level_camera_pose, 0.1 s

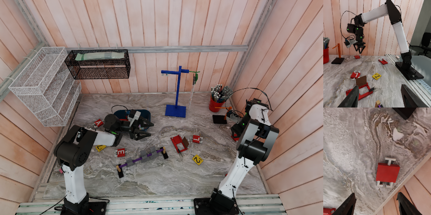R 441 818 478, -2 100 3, 85 0 52, 61. L -59 682 422, 98 -6 -18, -19 -16 -97, 62. Camera 893, 0 77 64, 100 0 0
R610705370498600503585500552061 L485671356598494482481484403062

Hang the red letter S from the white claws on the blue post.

R614708370499600501589500546062
